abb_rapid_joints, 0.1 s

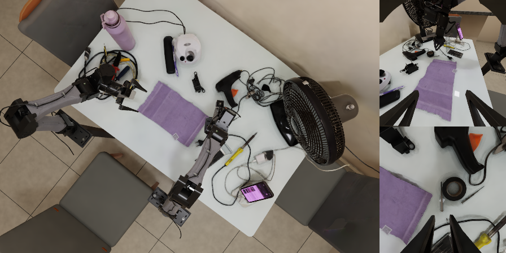R joints 7 117 95 -50 -5 -24, 456 -235 83, 27 14 -95, 51 -86 2, 29. L joints -16 82 50 -3 52 29, 315 81 193, 25 -89 -37, -96 -27 2, 91. Camera 296 -205 1320, 6 4 -100, 62 -79 0
T_ROB_R: MoveAbsJ [6.9,117.5,94.9,-50.2,-5.3,-23.6], vmax, fine, tool0;
T_ROB_R: g_MoveTo 29.0;
T_ROB_L: MoveAbsJ [-16.4,82.2,50.0,-3.4,52.4,29.2], vmax, fine, tool0;
T_ROB_L: g_MoveTo 91.0;

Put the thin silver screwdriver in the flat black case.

T_ROB_R: MoveAbsJ [6.2,118.9,96.5,-51.4,-7.1,-24.7], vmax, fine, tool0;
T_ROB_R: g_MoveTo 25.5;
T_ROB_L: MoveAbsJ [-16.3,82.0,49.9,-3.8,52.6,29.3], vmax, fine, tool0;
T_ROB_L: g_MoveTo 91.8;
